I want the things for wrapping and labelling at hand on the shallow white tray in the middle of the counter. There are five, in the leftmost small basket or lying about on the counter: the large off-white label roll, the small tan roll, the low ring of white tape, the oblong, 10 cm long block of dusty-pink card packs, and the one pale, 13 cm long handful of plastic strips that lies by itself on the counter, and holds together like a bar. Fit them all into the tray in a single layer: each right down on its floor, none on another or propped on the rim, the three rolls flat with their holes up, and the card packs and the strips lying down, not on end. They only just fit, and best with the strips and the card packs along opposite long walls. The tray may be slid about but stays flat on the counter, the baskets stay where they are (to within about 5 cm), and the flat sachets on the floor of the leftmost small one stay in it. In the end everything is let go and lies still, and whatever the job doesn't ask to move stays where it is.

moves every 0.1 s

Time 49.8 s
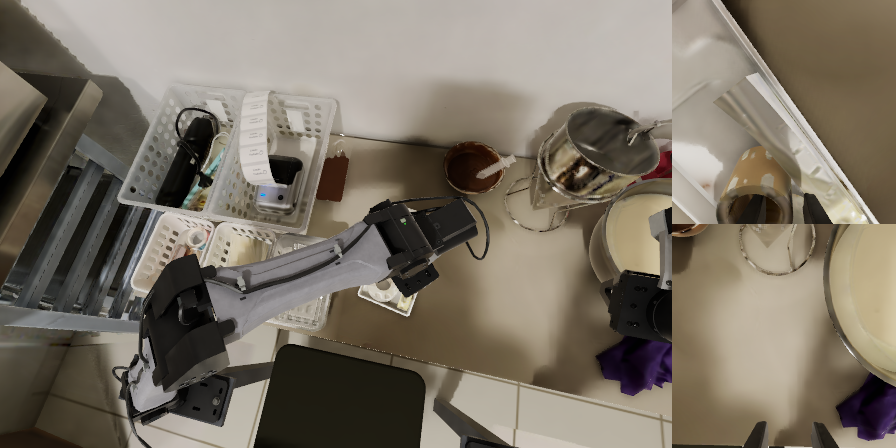C569 R582619268508592539598500480026 L519658285513599509552500414022

L500503501
L500503501
L497490499499500502500
L494477498499500503500
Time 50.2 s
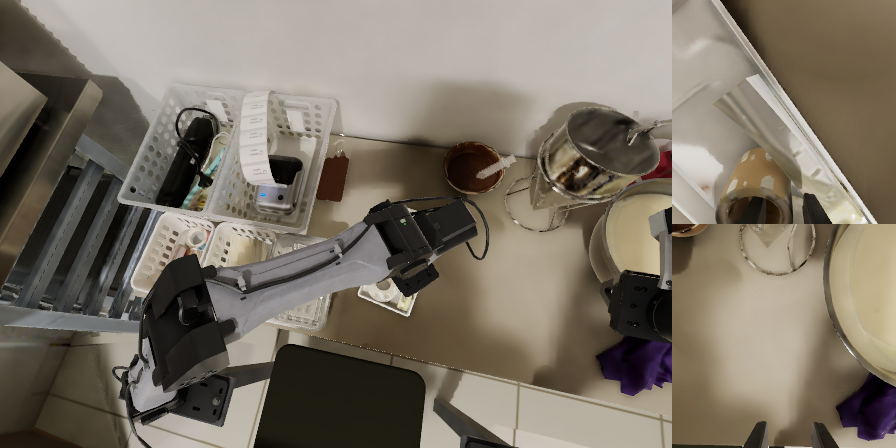C569 R582619268508592539598500480026 L519658285514599509552500414022

L491461498500504500500
L487449499501507497500
L473453496501510497527
L463463492501512497527
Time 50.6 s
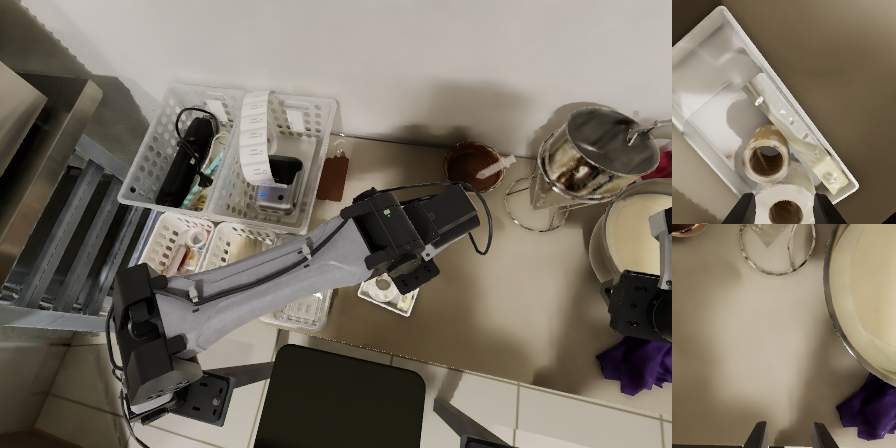C569 R582619268508592539598500480026 L517643284520597512548501412041

L454479491499512500515
L454490492498512501500
L459493492497512501500
L460493490497512500500
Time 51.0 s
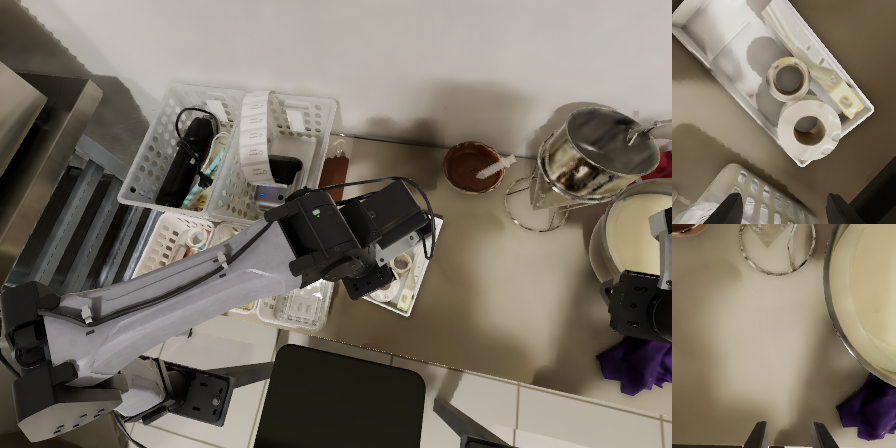C569 R582619268508592539598500480026 L500637281519598510541502409049

L474494493497510499500
L473493492497511498500
L470494491497511498500
L461494488496512499500
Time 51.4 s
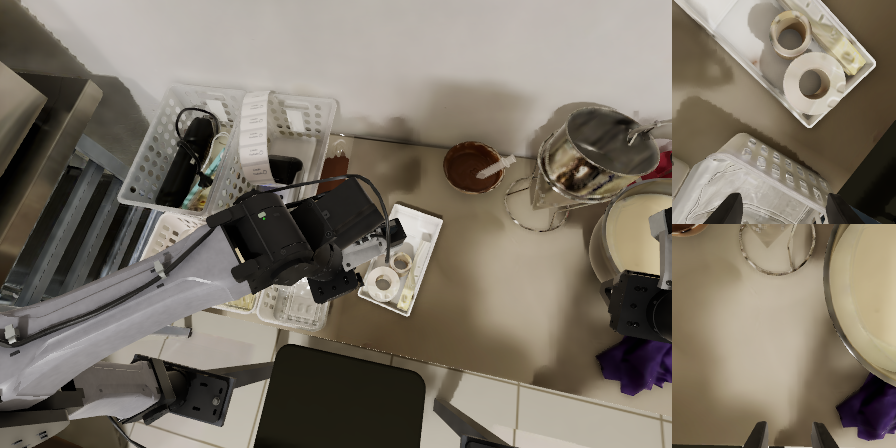C569 R582619268508592539598500480026 L490634279521597509534501406049

L472493492497510499500
L472494492497511498500
L466499490495512500500
L456500489495513500500
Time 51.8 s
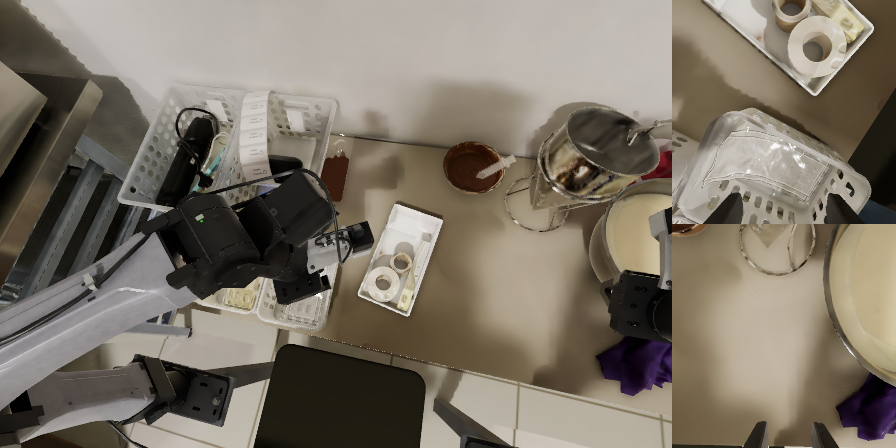C569 R582619268508592539598500480026 L480630279525596509528502404049

L468498491495511500500
L468499491495512499500
L465504491494513500500
L455507492493514500500
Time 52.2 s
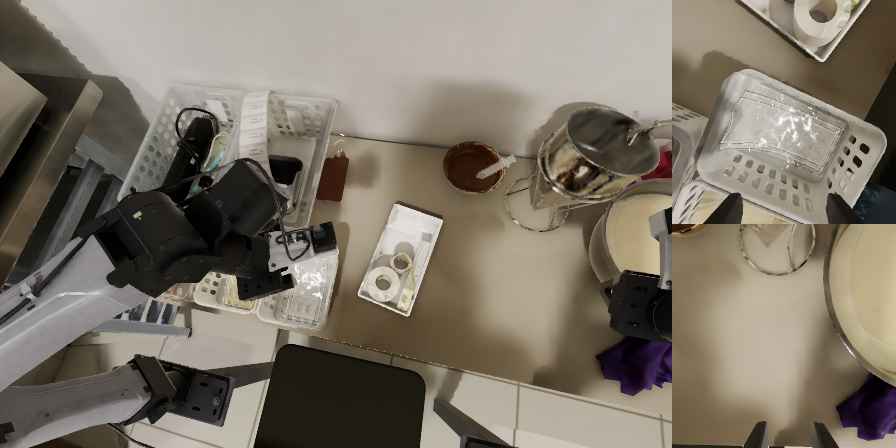C569 R582619268508592539598500480026 L469629279528596508522502402049

L467504491494512500500
L468503490494514499500
L466505489493515499500
L457506490492514498500
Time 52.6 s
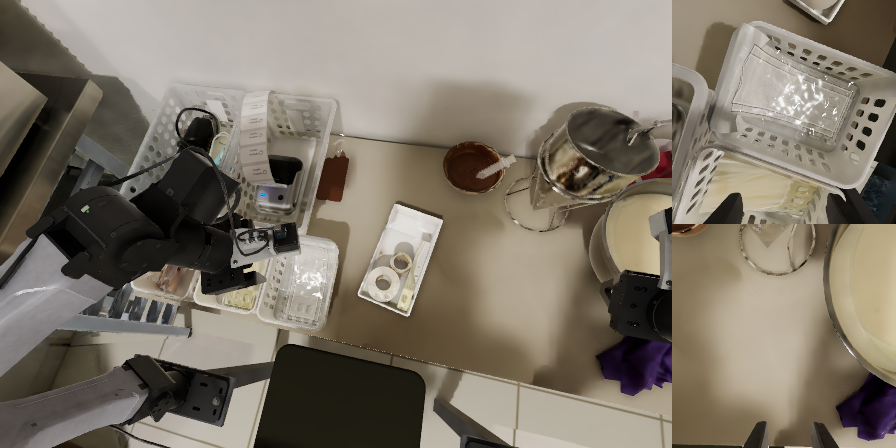C569 R582619268508592539598500480026 L457628281529595506515502401049

L468505489493513499500
L470503488493514498500
L469503489493515497500
L460504492493515496500
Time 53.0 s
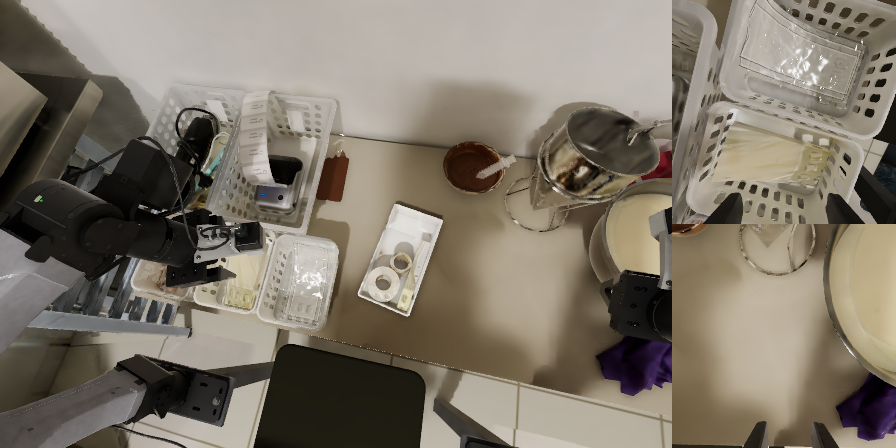C569 R582619268508592539598500480026 L444628283530595505509502400049

L471504489493514497500
L476503493494515496500
L476503498494516496500
L469503507495514495500
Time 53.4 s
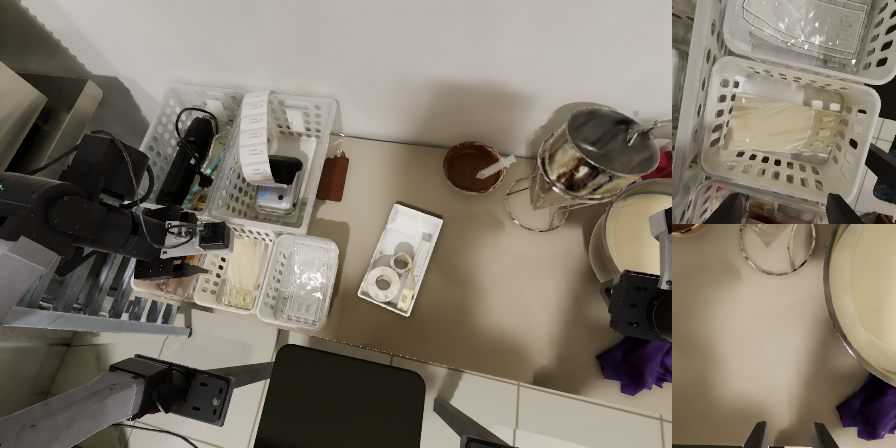C569 R582619268508592539598500480026 L433629285530595504502503400049

L479502505494513496500
L482500509495514495500
L480500511495515494500
L476502515494513493500
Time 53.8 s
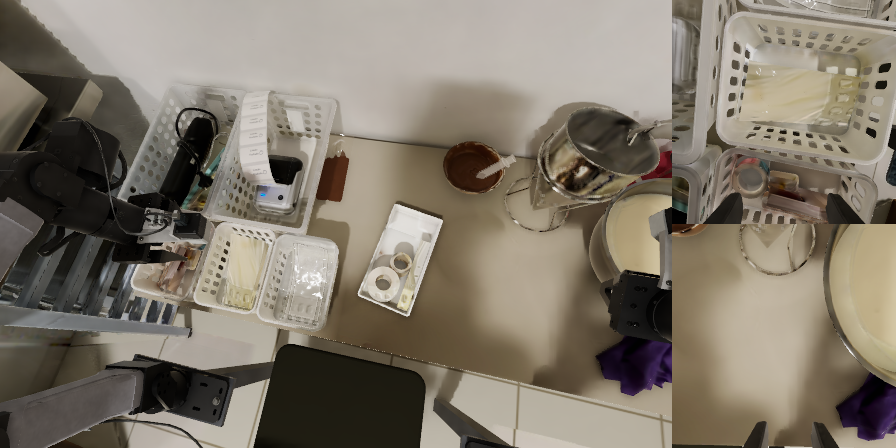C569 R582619268508592539598500480026 L423630291530595502493504400049

L481503510494512493500
L490508503494511493500
L495511497494510493500
L496513497493508493500
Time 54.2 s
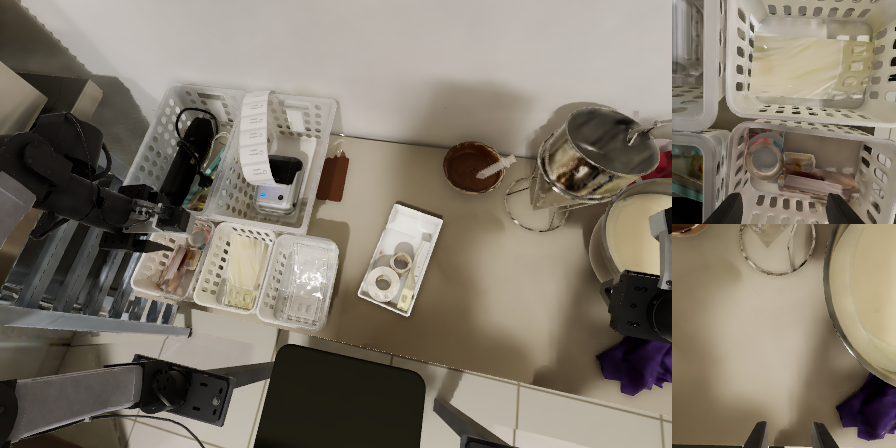C569 R582619268508592539598500480026 L417632295530595500486505401049

L497514497493506493500
L498514497493505493500
L500513498494504493500
L501514498494504493500
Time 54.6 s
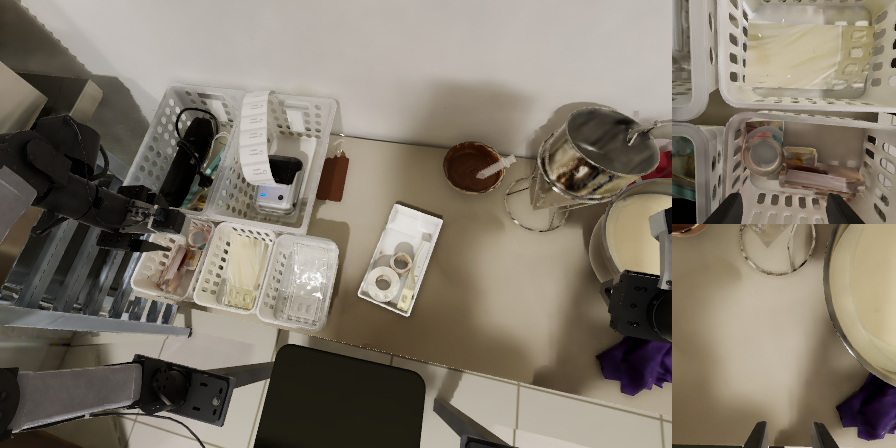C569 R582619268508592539598500480026 L414634296531595498483504402049

L501515498494503493500
L501515497493503493500
L501514496493503493500
L503512496493502493500
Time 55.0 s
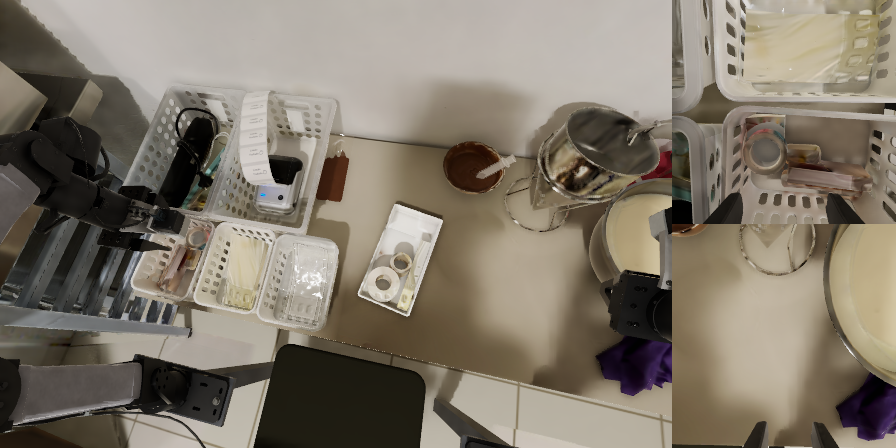C569 R582619268508592539598500480026 L413636297531595498481504402049

L504510495494502493500
L505509494494501493500
L506508494493501493500
L506507494493501493500
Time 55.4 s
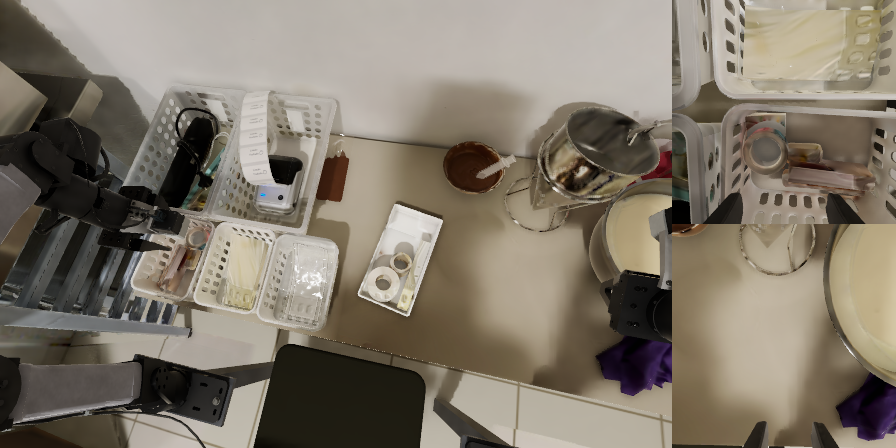C569 R582619268508592539598500480026 L412637297531595498480504402049

L506507494493501493500
L505505494494501494500
L505502494495500496500
L504499493496500498500
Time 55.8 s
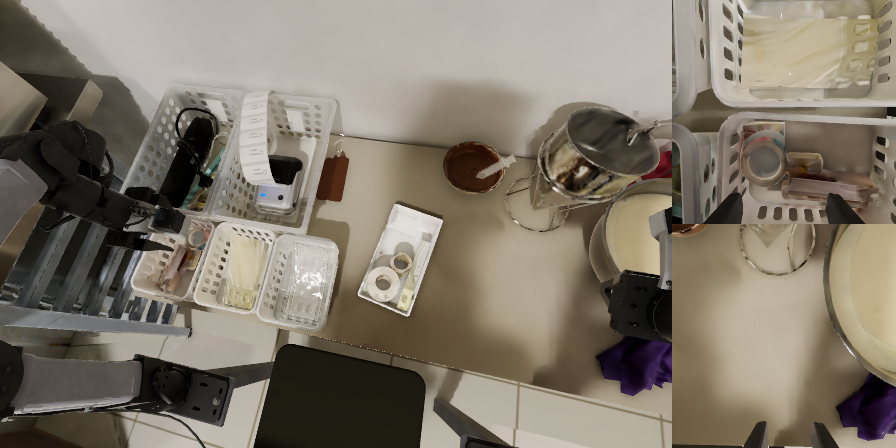C569 R582619268508592539598500480026 L413639297536593495480502402049

L502499494497500499500
L501499495
L500500497
hold
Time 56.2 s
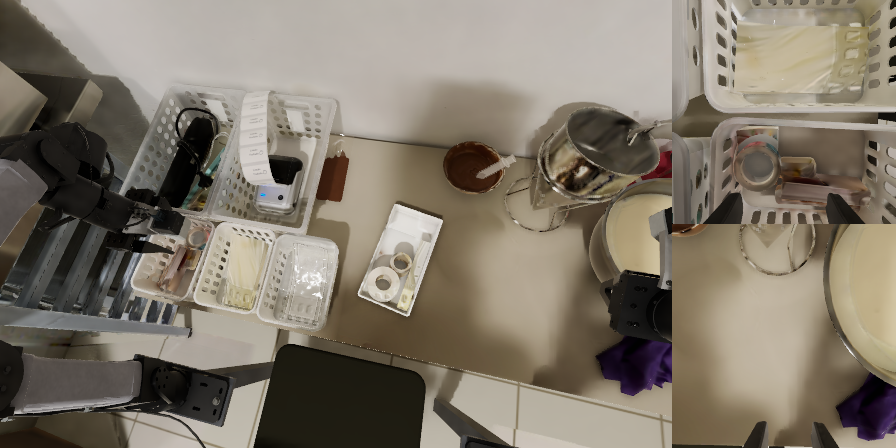C569 R582619268508592539598500480026 L414639295537593492480500402049

hold
hold
hold
L498514507504499500495
L496527514509497500495
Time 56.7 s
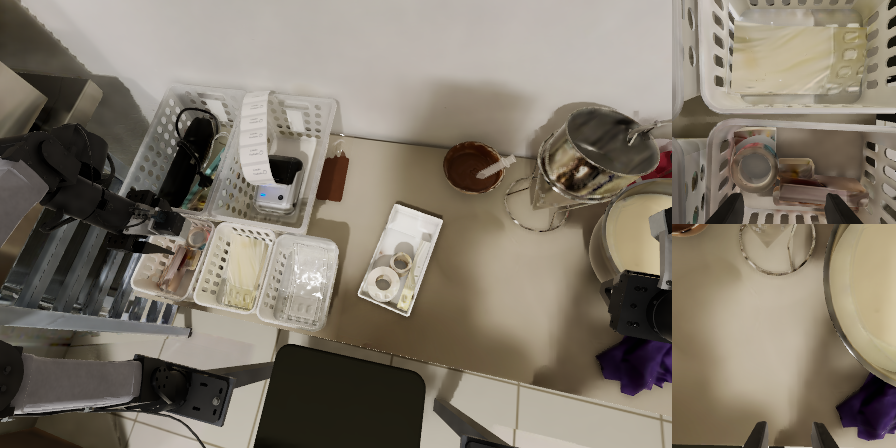C569 R582619268508592539598500480026 L414640294537593492480499402046

L495534520512497501500
L495536516510496501500
L496536510507496500500
L497528507504496500500
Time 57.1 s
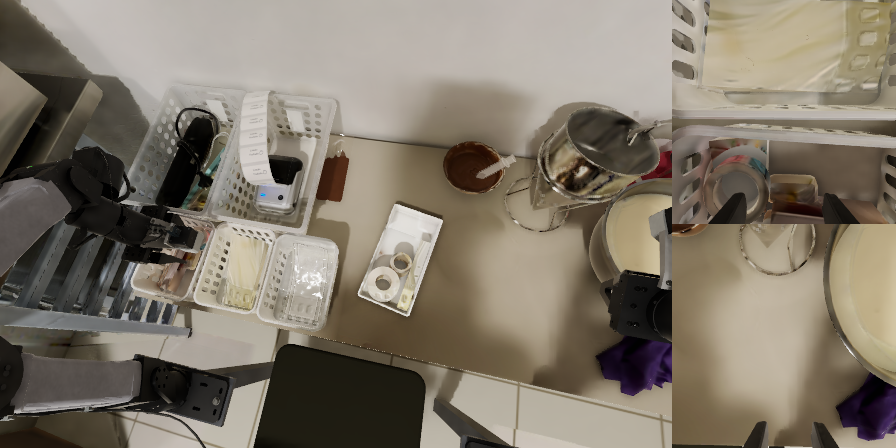C569 R582619268508592539598500480026 L414652293538592493481500402045

L497516510505496500500
L498505515507497501500
L498501513506497501500
L498501510505497500500
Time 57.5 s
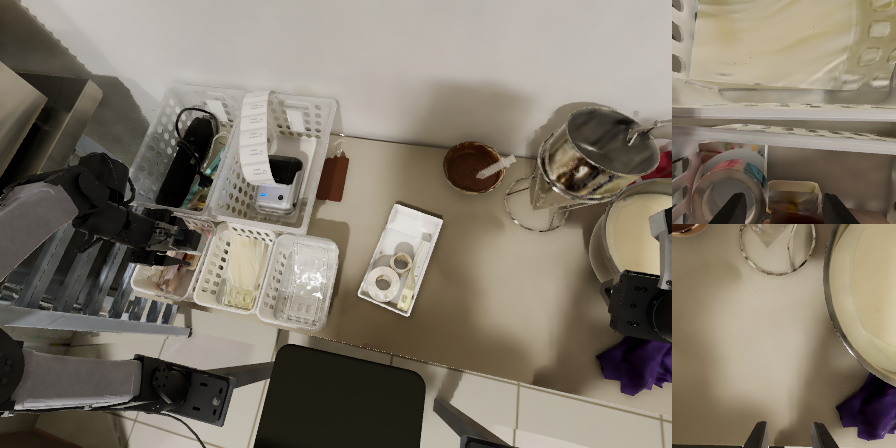C569 R582619268508592539598500480026 L413654293538592494482501402045

L499501509504497500500
L499501509504497500500
L498505510505498501500
L498510509505499501500
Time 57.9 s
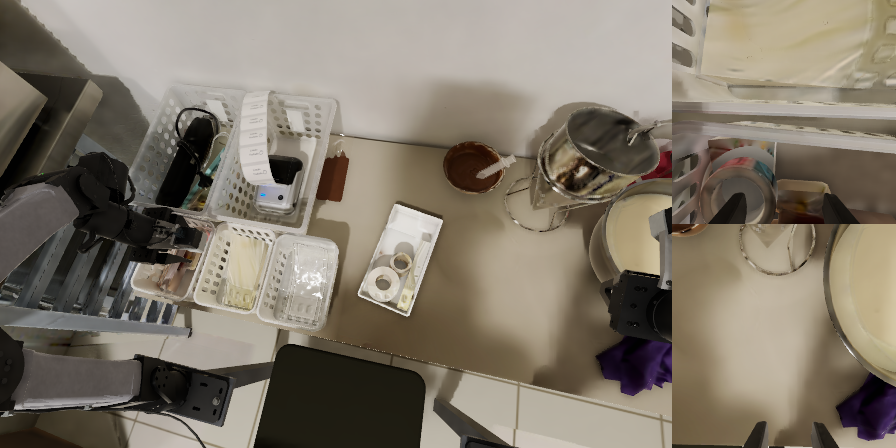C569 R582619268508592539598500480026 L413655295538593497484504401045

L499513505503499500500
L500514502501499500500
L500510501500500500495
L500506501500500500495
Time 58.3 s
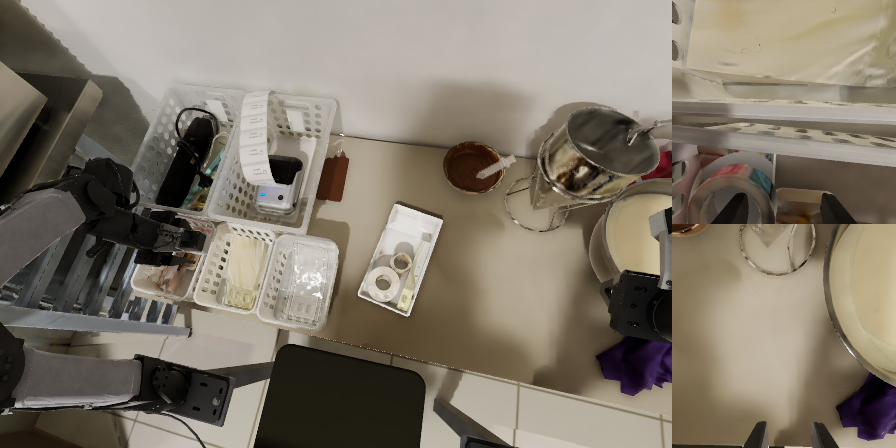C569 R582619268508592539598500480026 L413658295538593499484505401041

L499503502500500500490
L500502501500500500490
L500502501499500500490
L500502500499500500490
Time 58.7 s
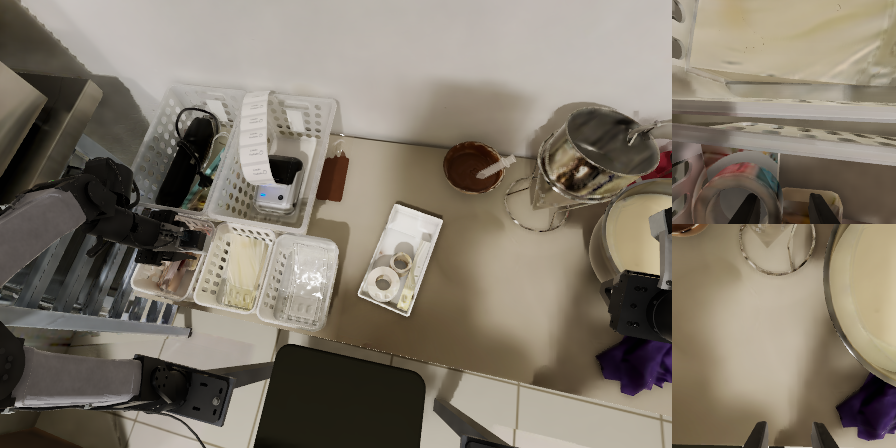C569 R582619268508592539598500480026 L413659296538593500484506401027

L500502500499500500490
L499502499499500500492
L499502498
L499502498
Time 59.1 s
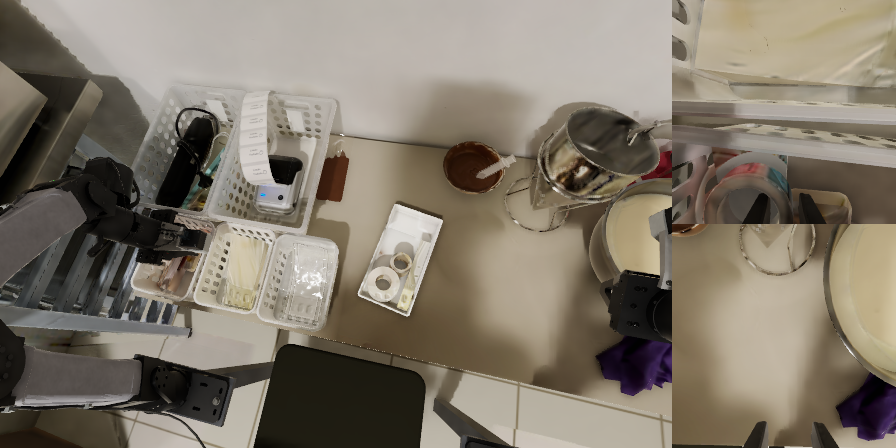C569 R582619268508592539598500480026 L414659296538592500484506401017

L499501498
L499501498
L499501498
L499501498499500501495
L499500498499500501495
L499500498499500501492
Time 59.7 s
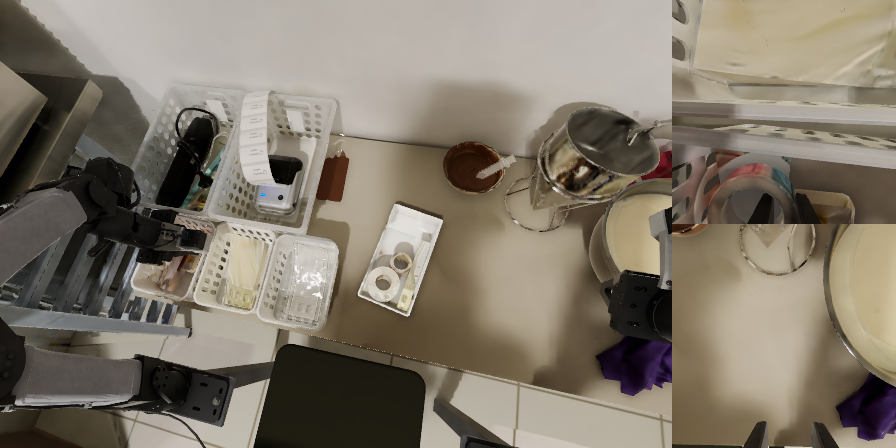C569 R582619268508592539598500480026 L414659296539592500484506401013

L499500498499500501494
L499500498499500501494
L498500499499500501495
L499500499499500501505
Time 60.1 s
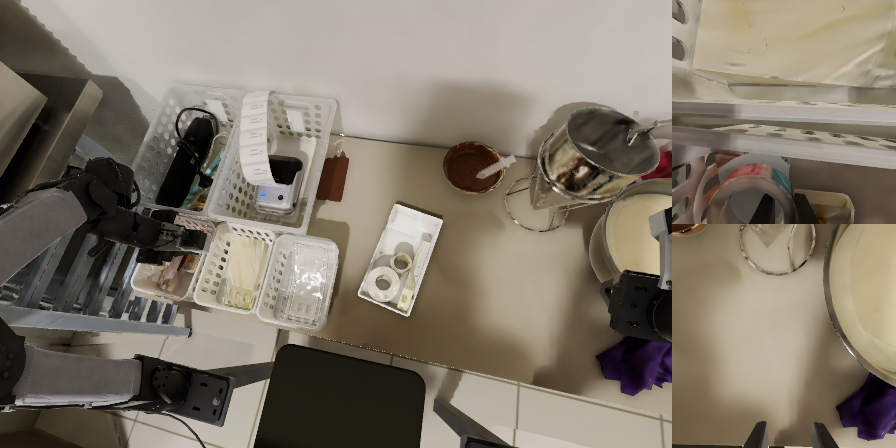C569 R582619268508592539598500480026 L414659296539592500484506401012

L499488495497500501500
L499475491494500500500
L499459486494500500500
L500446485495500499500
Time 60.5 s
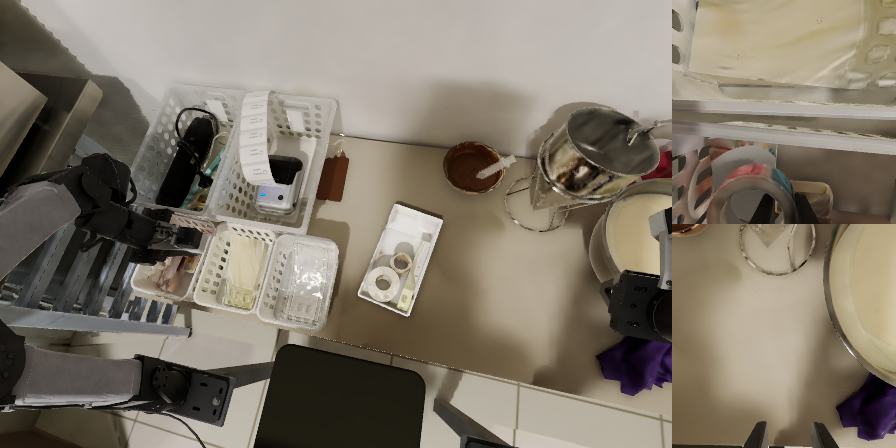C569 R582619268508592539598500480026 L413654294538592493485499401012

L508437489502499499500
L517430494507498500500
L531445495509498500500
L543463495508497499500
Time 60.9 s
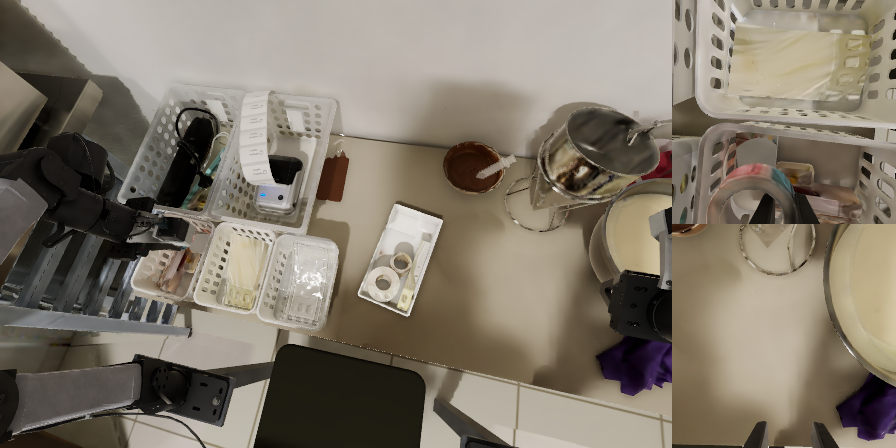C569 R582619268508592539598500480026 L417638292536593497486503401012

L549479493506497498500
L549488493504495498500
L548491495505494498500
L547491499507493497500
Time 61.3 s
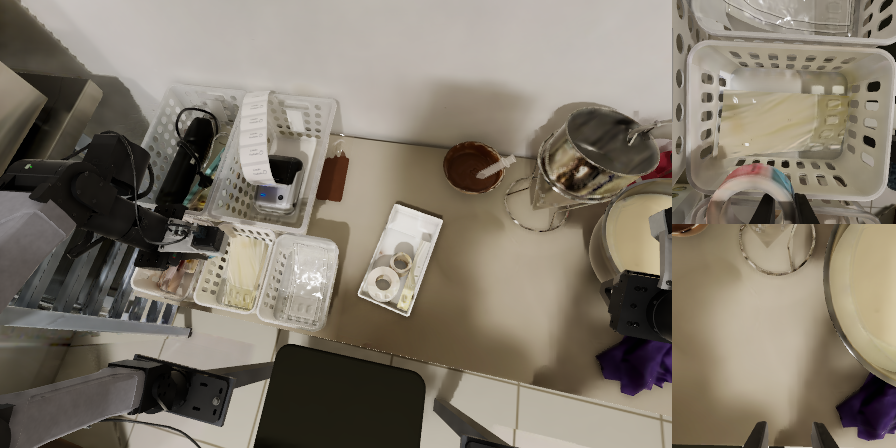C569 R582619268508592539598500480026 L432636287534594494485499401012

L534491505508493497500
L535490506509493497500
L539491505509493496500
L548491502509495496500
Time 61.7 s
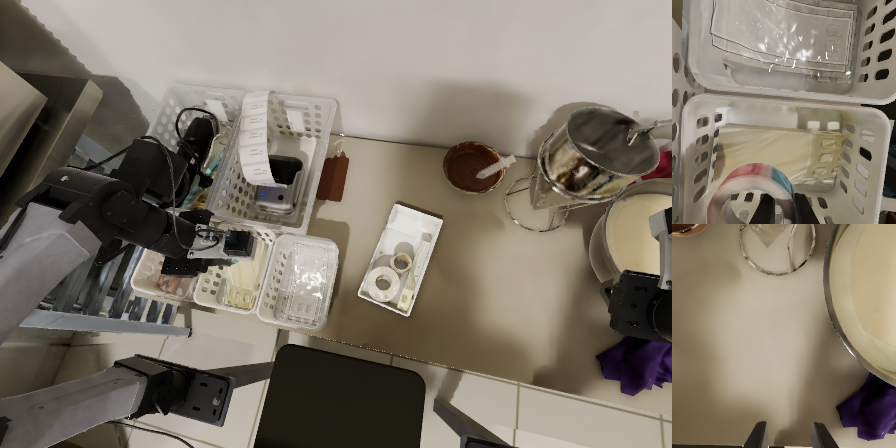C569 R582619268508592539598500480026 L443637284533594495489498401012

L538489504509495495500
L538489506509494495500
L542489505509494494500
L550488502509495494500
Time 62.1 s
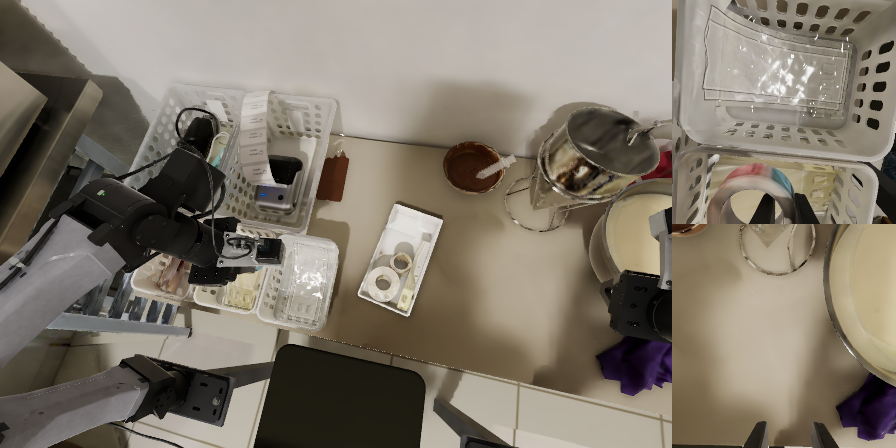C569 R582619268508592539598500480026 L453637280531595496491498400012

L541488505508496493500
L541488507507494493500
L546489507507494493500
L556487505507495492500
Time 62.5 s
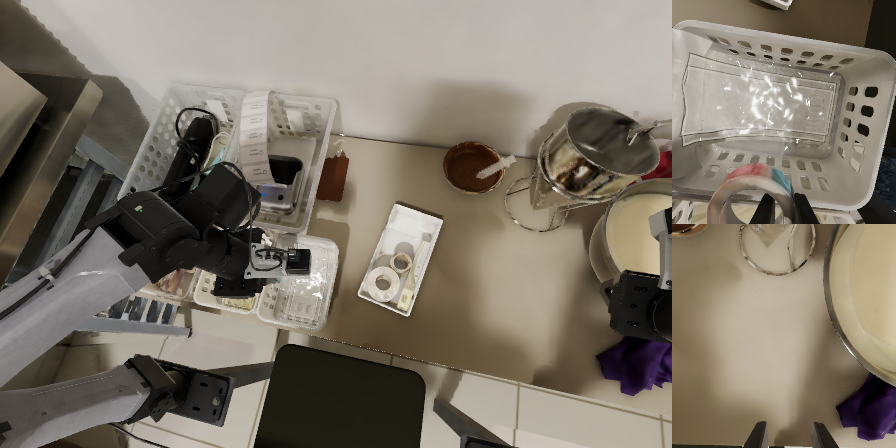C569 R582619268508592539598500480026 L462639276528596495494496400012

L549484509508497491500
L550482514508495490500
L554483515508495490500
L562484514507496490500
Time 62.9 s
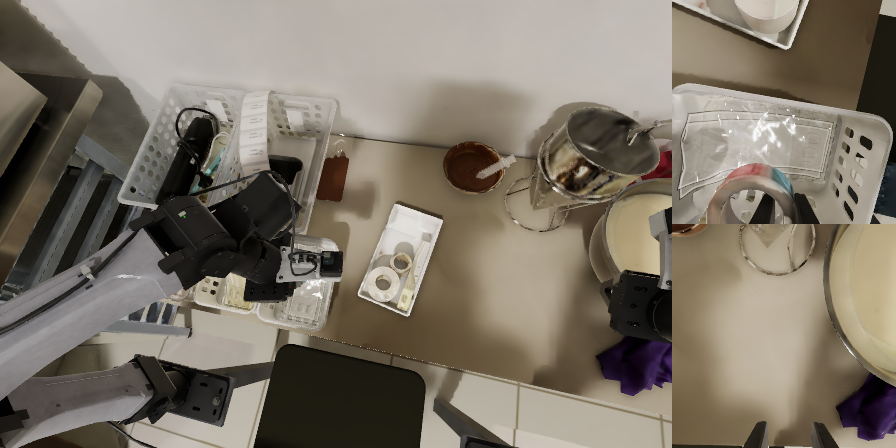C569 R582619268508592539598500480026 L473639276527596495497496400012

L552484513507498490500
L550484519507497490500
L552484523506497490500
L560485525506497490500
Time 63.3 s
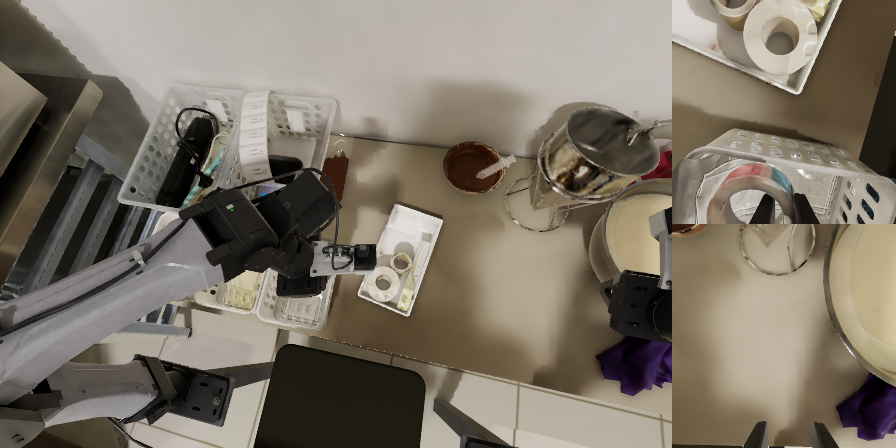C569 R582619268508592539598500480026 L484640278526596496500496400012

L562487525505498491500
L561487525505498491500
L559486525505498491500
L556486523505498492500
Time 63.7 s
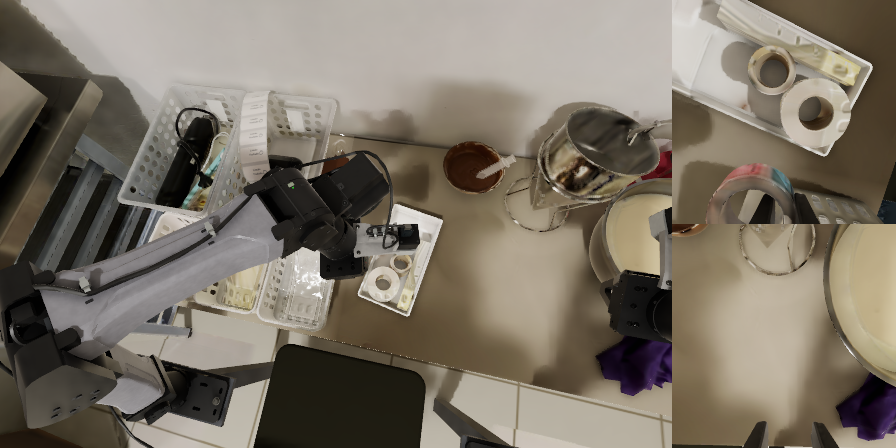C569 R582619268508592539598500480026 L500642286528596498503497400012

L555486522504498492500
L554487521504498492500
L541487514504499493500
L540490514503499493500
